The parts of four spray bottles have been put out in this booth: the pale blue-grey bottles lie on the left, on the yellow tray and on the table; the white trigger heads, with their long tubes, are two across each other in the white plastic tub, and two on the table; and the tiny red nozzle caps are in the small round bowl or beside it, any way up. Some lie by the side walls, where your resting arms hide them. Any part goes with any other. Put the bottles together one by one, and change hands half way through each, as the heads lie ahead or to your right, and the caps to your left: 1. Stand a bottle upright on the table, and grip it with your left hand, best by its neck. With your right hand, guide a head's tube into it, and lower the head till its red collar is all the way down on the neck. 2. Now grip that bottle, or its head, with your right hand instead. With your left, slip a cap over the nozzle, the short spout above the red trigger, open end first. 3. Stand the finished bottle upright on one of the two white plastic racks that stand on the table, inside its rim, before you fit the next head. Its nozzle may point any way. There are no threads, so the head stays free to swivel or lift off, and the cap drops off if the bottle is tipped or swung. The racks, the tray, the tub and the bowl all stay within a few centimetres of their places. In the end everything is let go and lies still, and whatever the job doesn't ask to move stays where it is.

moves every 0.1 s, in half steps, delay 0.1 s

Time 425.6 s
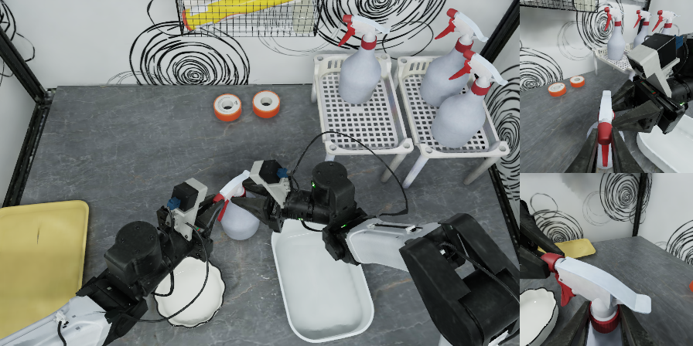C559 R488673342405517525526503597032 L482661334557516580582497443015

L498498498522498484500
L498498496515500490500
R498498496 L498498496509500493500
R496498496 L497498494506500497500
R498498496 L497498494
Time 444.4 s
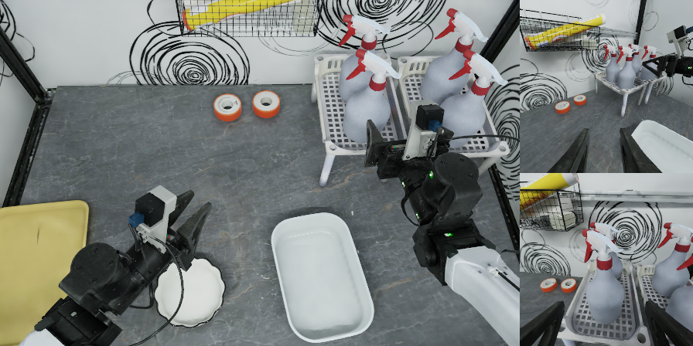C559 R559643364484510598599500516089 L476644326558504581581496442034

hold
hold
hold
hold
hold
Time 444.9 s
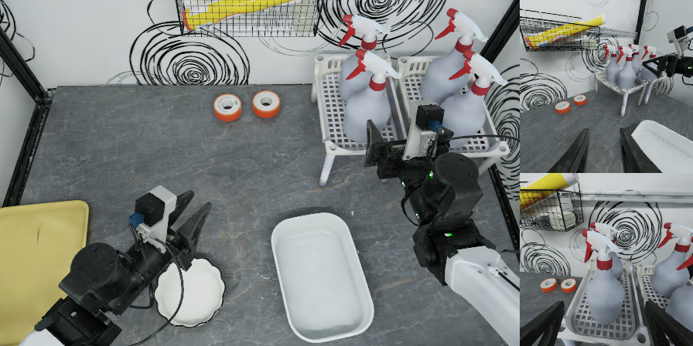C559 R559643364484510598599500516089 L476644326558504581581496442034

done
